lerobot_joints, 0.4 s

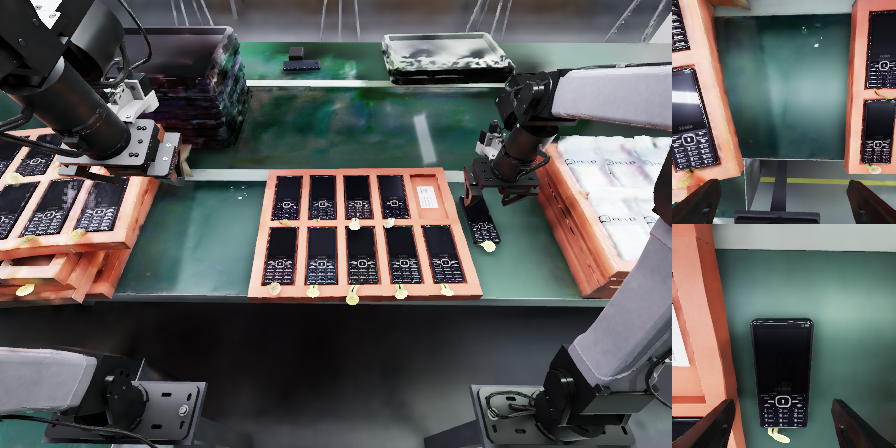R joints 1 107 79 -56 1 0, 369 -299 59, 10 0 -99, 2 -100 0, 73. L joints -9 77 81 -77 -3 -8, 270 282 214, 29 3 -96, -1 -100 -3, 91. Camera -64 0 537, 61 1 -79, 1 -100 0
{"right_j1.pos": 1.2, "right_j2.pos": 107.2, "right_j3.pos": 79.4, "right_j4.pos": -55.7, "right_j5.pos": 0.6, "right_j6.pos": -0.4, "right_grip.pos": 80, "left_j1.pos": -8.7, "left_j2.pos": 76.6, "left_j3.pos": 81.0, "left_j4.pos": -77.2, "left_j5.pos": -3.3, "left_j6.pos": -7.5, "left_grip.pos": 99}

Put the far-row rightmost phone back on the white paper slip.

{"right_j1.pos": 1.2, "right_j2.pos": 107.2, "right_j3.pos": 79.4, "right_j4.pos": -55.7, "right_j5.pos": 0.6, "right_j6.pos": -0.4, "right_grip.pos": 80, "left_j1.pos": -8.4, "left_j2.pos": 75.5, "left_j3.pos": 80.8, "left_j4.pos": -76.4, "left_j5.pos": -1.9, "left_j6.pos": -7.6, "left_grip.pos": 100}
